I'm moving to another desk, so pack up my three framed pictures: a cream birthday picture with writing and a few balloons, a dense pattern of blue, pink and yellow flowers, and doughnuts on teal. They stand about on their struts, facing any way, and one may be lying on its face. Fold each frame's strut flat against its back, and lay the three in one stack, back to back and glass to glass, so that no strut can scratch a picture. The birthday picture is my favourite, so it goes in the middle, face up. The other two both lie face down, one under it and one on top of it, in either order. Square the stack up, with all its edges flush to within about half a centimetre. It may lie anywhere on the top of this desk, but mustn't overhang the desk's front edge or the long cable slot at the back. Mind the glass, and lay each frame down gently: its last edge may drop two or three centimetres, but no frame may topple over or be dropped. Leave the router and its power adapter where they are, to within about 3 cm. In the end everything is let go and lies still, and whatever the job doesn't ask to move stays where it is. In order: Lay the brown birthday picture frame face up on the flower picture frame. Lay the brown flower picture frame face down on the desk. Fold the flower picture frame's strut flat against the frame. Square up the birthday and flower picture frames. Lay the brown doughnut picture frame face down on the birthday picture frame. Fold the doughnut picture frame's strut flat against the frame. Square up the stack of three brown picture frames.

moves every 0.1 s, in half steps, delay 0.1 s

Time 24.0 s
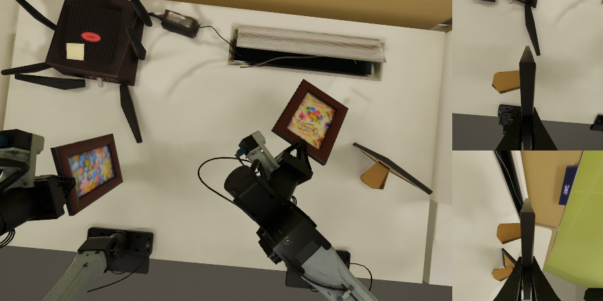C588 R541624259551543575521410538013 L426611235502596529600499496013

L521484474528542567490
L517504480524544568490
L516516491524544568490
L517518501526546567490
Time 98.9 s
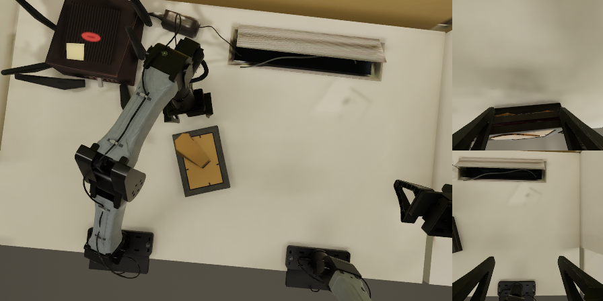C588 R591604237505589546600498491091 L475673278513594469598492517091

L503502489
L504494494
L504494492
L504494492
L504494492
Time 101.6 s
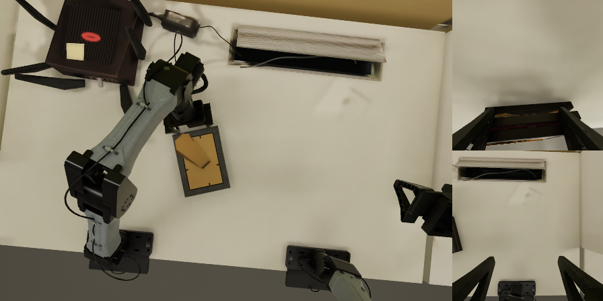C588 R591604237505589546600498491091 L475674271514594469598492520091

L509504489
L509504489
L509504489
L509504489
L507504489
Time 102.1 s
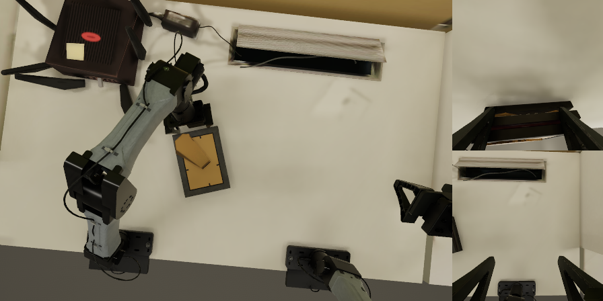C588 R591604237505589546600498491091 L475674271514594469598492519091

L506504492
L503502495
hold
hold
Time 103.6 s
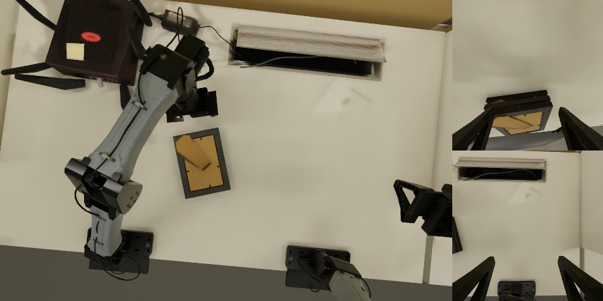C588 R591604237505589546600498491091 L480656279515598488599486505091

L443394466538542515500
L416418454526540517500
L391442456516532518500
L383448463514528512500
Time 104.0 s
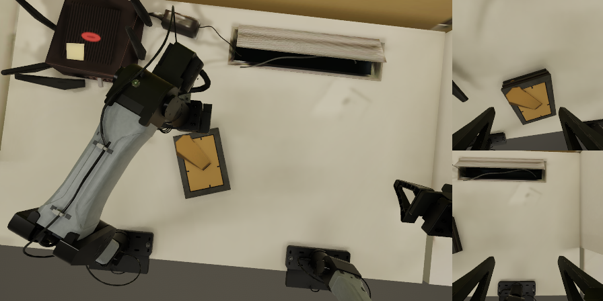C588 R591604237505589546600498491091 L473642269511599497598489487091

L374442476517518507500
L369434484522512503500
L372428489528508501500
L375426490530504503500
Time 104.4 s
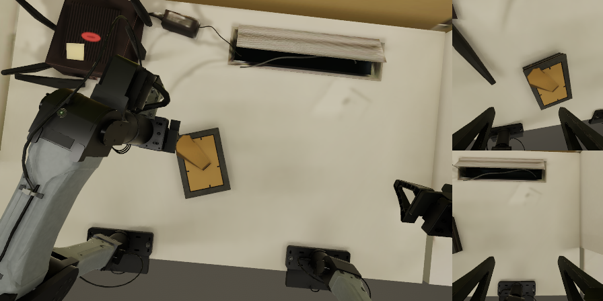C588 R591604237505589546600498491091 L455631262513599505598488481091

L377426492533500504500
L380426493535498505500
L379428491536494507500
L379428491537492509500
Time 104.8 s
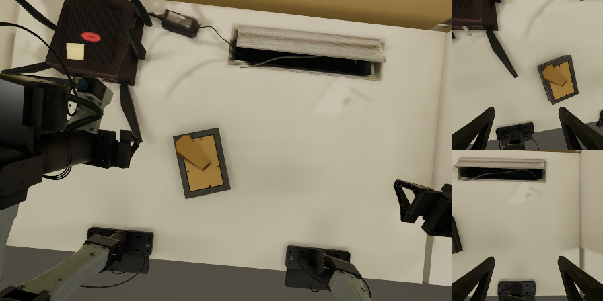C588 R591604237505589546600498491091 L437617259515596525598489483091

L381434488533490512500
L382440486530490515500
L402458490521492514500
L422472492515494514500
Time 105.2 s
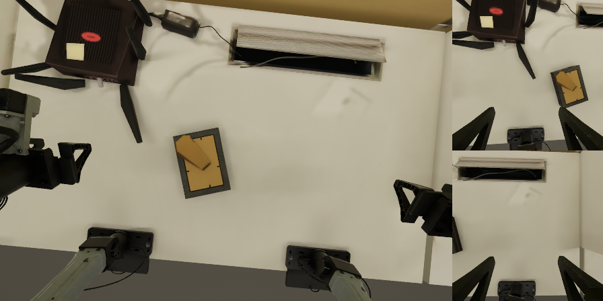C588 R591604237505589546600498491091 L419606255508590543600495492091

L452486501508500510500
L470494505504502507500
L482498508502502506500
L482500510
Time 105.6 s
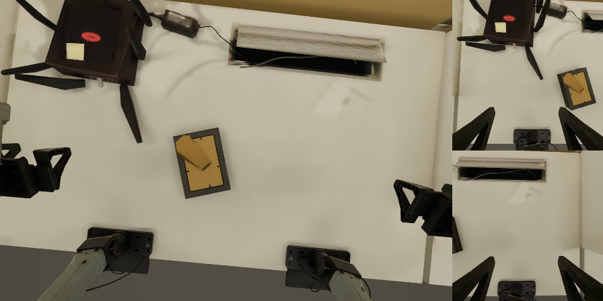C588 R591604237505589546600498491091 L415604254506589545600498492091

L482500510
L482500508
L485500507
L490500508
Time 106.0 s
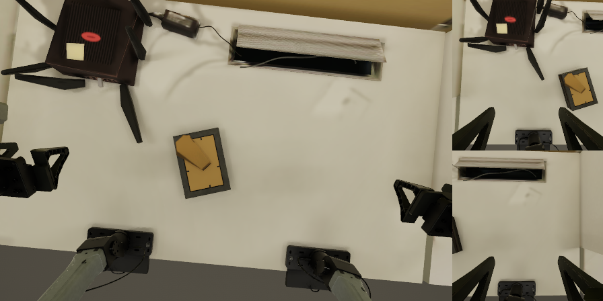C588 R591604237505589546600498491091 L414604254505589546600499491091

L494500506
L496500506
L496500506
L495500504
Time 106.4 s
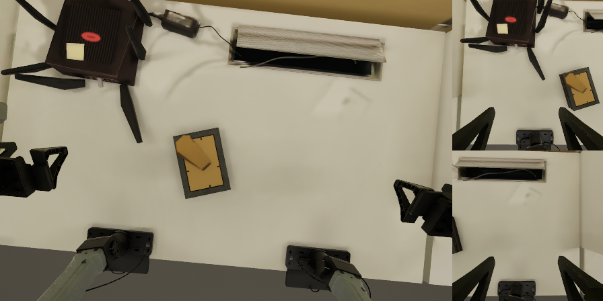C588 R591604237505589546600498491091 L413604255505589545600499491091

L497498503
L498496501
L498496501
L498496501
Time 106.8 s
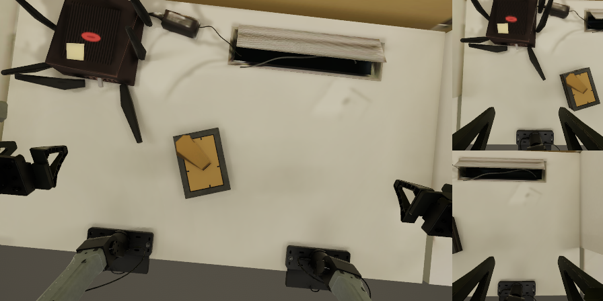C588 R591604237505589546600498491091 L413604255504589545600499491091

hold
hold
hold
hold
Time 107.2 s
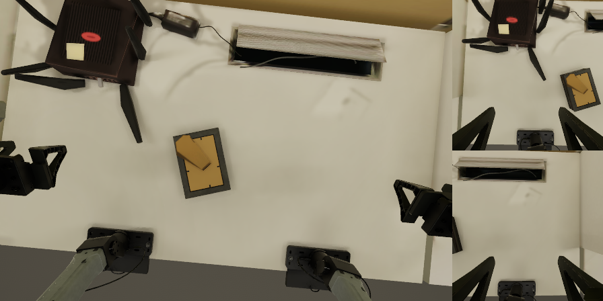C588 R591604237505589546600498491091 L413604255504589546600500492091

hold
hold
hold
hold
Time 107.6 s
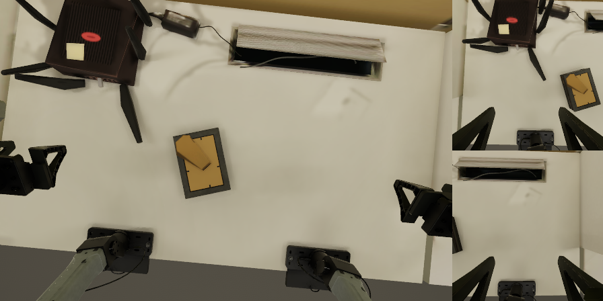C588 R591604237505589546600498491091 L413604255504589546600500492091

hold
hold
hold
hold
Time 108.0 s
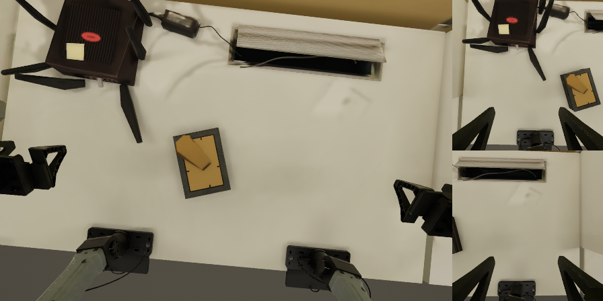C588 R591604237505589546600498491091 L413604255504589546600500492091

hold
hold
hold
hold
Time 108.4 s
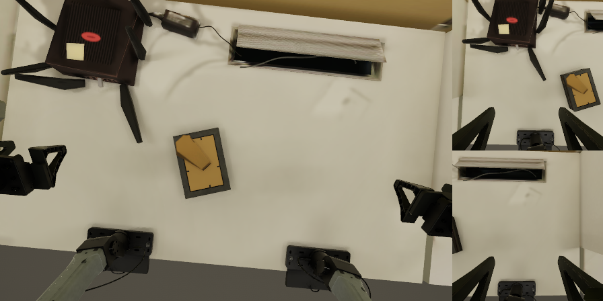C588 R591604237505589546600498491091 L413604255504589546600500492091

done
